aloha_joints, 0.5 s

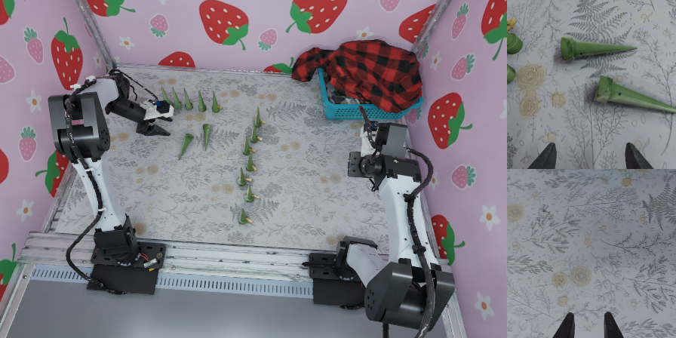R joints -7 55 46 -47 -4 -6, 259 -327 156, 56 0 -83, -1 -100 0, 22. L joints 12 124 92 -60 46 104, 416 269 62, 11 -70 -70, -99 -3 -13, 52. Camera -186 -38 876, 49 1 -87, 6 -100 2
[0.208, 2.167, 1.598, -1.043, 0.797, 1.822, 0.55, -0.129, 0.963, 0.803, -0.812, -0.070, -0.105, 0.23]

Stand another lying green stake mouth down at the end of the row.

[-0.050, 1.992, 1.515, -0.966, 0.359, 1.798, 0.56, -0.129, 0.963, 0.803, -0.812, -0.070, -0.105, 0.24]
